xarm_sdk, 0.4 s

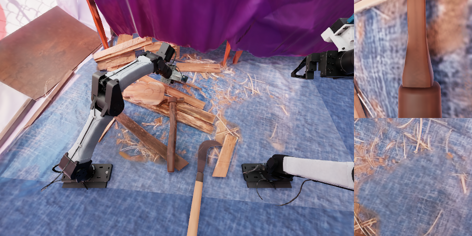R 275 -427 307, 47 1 -88, 0 -100 -1, 95. L 513 12 25, 34 -41 -85, -78 38 -49, 33. Camera -34 1 616, 44 0 -90, 0 -100 0
right.set_servo_cartesian([274.5, -426.7, 306.6, -179.4, -28.3, -0.4])
right.set_gripper_position(850)
left.set_servo_cartesian([512.9, 11.8, 24.7, -149.9, -10.8, -122.3])
left.set_gripper_position(294)

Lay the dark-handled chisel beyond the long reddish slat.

left.set_servo_cartesian([508.8, 3.4, 20.7, -149.7, -12.3, -123.9])
left.set_gripper_position(0)
